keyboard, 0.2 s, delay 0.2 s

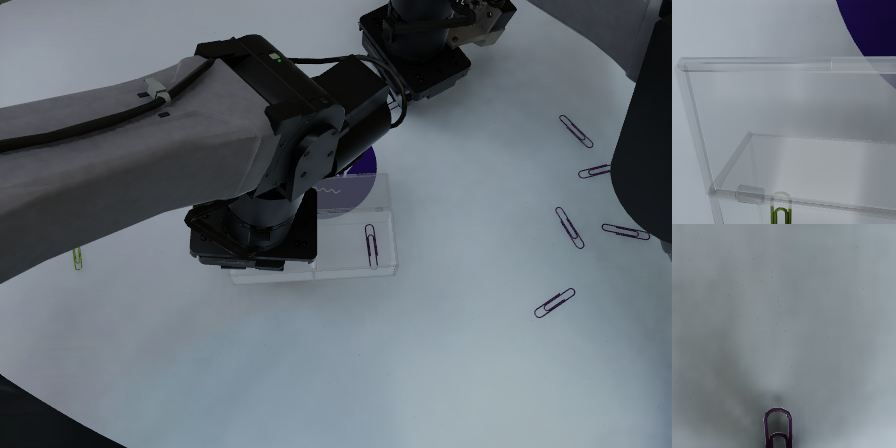R 75 550 362, 0 100 -1, 52 0 -86, 9. L -82 536 176, -21 98 -1, 98 21 1, 7. Camera 567, 0 93 36, 100 0 0

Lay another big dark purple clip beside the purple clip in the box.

R> r6 s1 x5 L> f1 x5
